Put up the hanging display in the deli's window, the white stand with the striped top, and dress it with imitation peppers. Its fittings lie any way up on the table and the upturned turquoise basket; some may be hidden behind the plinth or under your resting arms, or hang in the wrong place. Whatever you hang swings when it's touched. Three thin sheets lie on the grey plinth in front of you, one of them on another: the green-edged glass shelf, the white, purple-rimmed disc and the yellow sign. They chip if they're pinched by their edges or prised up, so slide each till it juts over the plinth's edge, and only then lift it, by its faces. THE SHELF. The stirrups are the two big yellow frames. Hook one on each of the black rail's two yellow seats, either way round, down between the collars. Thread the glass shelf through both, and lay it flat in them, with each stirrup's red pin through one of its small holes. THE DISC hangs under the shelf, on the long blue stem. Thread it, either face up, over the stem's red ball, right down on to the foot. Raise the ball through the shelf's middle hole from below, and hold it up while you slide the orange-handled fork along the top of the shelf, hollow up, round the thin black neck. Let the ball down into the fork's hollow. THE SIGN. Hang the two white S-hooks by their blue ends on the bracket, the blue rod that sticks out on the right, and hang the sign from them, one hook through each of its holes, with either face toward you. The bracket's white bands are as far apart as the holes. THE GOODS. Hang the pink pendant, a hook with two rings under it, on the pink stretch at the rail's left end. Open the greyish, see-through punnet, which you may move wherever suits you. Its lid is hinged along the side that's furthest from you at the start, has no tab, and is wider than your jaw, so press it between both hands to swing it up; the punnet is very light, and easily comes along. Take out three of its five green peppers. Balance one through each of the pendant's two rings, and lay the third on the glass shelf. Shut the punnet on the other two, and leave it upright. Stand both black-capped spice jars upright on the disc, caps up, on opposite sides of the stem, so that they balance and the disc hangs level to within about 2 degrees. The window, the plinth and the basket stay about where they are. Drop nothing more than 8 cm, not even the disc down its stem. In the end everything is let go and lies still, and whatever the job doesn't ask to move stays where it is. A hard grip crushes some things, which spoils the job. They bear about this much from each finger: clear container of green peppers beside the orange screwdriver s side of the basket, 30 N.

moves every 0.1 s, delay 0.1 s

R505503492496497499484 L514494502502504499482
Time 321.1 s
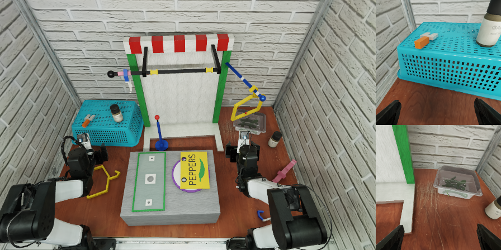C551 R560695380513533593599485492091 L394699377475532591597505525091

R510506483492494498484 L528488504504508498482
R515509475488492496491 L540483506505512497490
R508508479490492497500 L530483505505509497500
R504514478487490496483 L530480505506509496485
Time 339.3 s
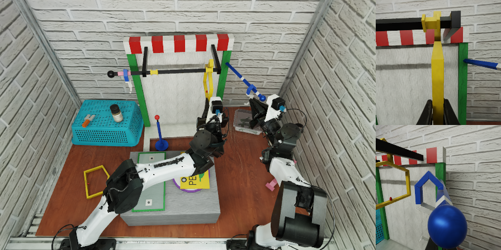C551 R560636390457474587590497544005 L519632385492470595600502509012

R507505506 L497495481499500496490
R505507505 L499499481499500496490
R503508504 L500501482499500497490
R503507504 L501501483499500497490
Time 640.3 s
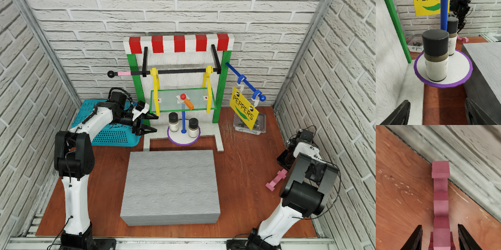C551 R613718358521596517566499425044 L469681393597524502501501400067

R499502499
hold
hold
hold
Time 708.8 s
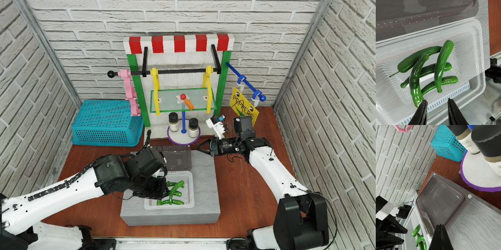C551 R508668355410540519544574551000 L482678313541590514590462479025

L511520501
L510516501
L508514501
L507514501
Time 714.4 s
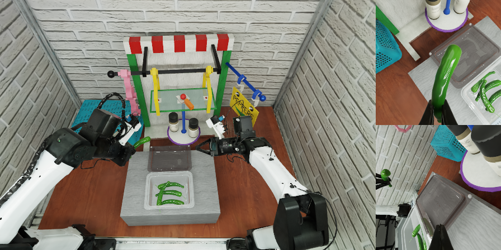C551 R508668355410540519544574551000 L453655344532580550583501444008

L479470526521511503500
L479468528522513504500
L482469525521512503500
L482467526522512504500
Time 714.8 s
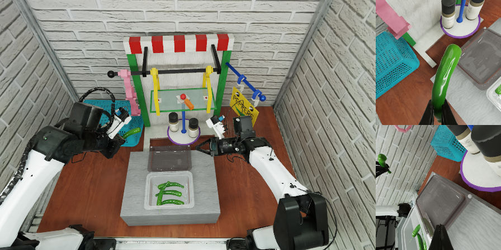C551 R508668355410540519544574551000 L442650353531574560578517440008

L482465527523513504500
L484467524522512503500
L482465526523512504500
L483464528524514504500
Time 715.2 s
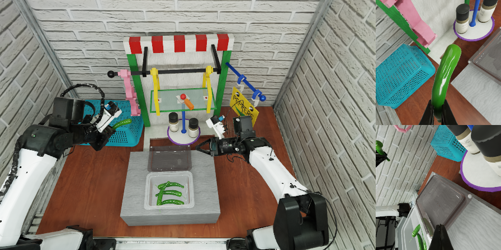C551 R508668355410540519544574551000 L435646360532567567573528437008

L486467525522512504500
L486466529523513505500
L486467532524514506500
L488471528521512504500
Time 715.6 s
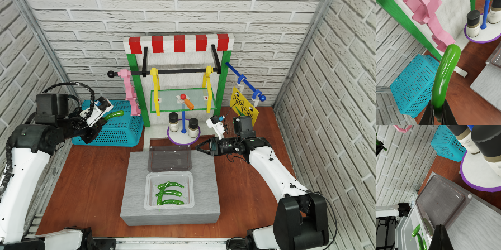C551 R508668355410540519544574551000 L426640368535556575564544437008

L491472529522512505500
L496471528521513505500
L495473529521512505500
L499476528519511505500
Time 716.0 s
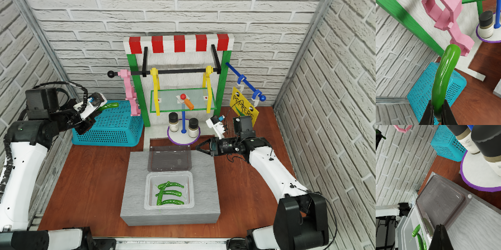C551 R508668355410540519544574551000 L422637375538548579557555439008

L505477523517510504500
L508478519515509503500
L507479517514507502500
L507480515512506502500
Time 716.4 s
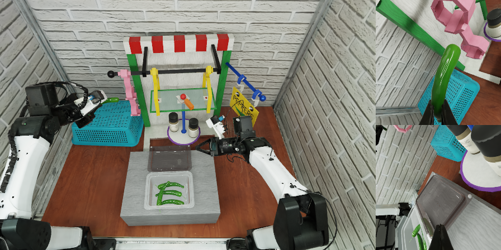C551 R508668355410540519544574551000 L422635382542541581550564442008

L507480514512505501500
L507482513511505501500
L506482513511505501500
L506484511509505501500
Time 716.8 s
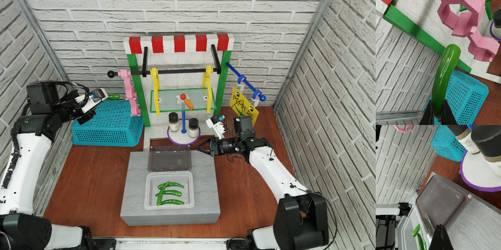C551 R508668355410540519544574551000 L422633385542538582548568444008

L506486508507504500500
L506486505506503500500
L506485503506503499500
L506485503506503499500
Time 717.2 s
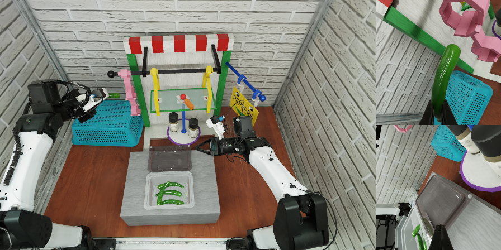C551 R508668355410540519544574551000 L422633386543537582546570445008

L505485503506503499500
L505487503505503499500
L503491502503502499500
L502497501
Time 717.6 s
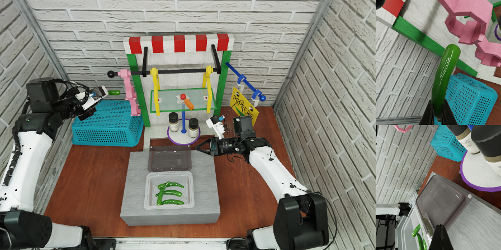C551 R508668355410540519544574551000 L423630387545533583545572447008

hold
L500502500
L500503500
L500502500
L500502500
hold
L499502500
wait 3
L505502500499499501500
L511502500499499502500
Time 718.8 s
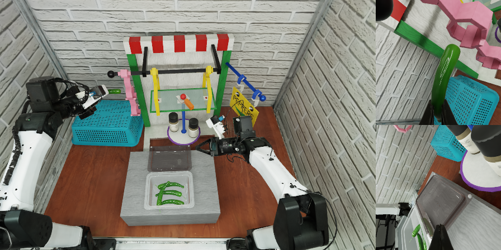C551 R508668355410540519544574551000 L424629387546532583545572448008

L516503500499498502500
L516503501498497503500
L515502503499496502500
L514501503499496502500
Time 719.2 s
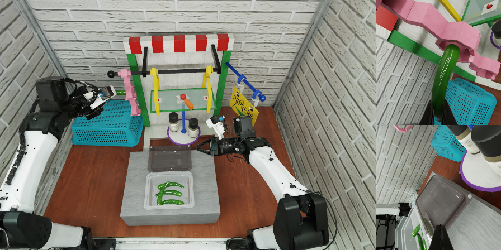C551 R508668355410540519544574551000 L431630387547533582543573446008

L511500504499495503500
L509498504500494504500
L506497503500493505500
L504498502500493505500
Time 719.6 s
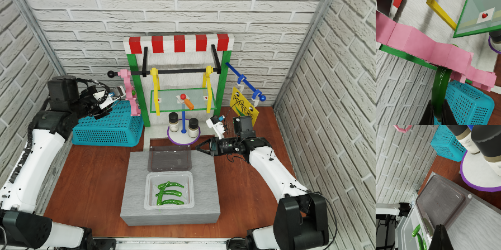C551 R508668355410540519544574551000 L437630387545535582541573446008

L501499502500494506500
L500499502499494506500
L499500502499494506500
L500500501500495506500
